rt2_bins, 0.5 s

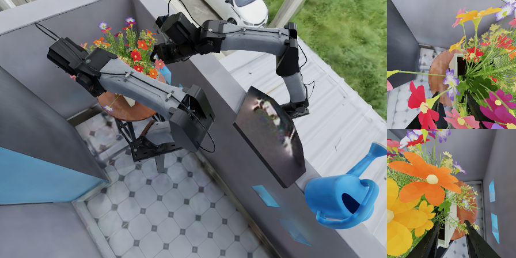R 289 238 169, 44 55 -71, 38 -83 -40, 45. L 226 433 185, 57 -1 -82, 41 -87 29, 46. Camera -199 342 769, 28 -23 -93, -30 -94 15

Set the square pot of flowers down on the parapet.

0 128 130 123 129 128 127 131 129 127 123 128 129 128 130
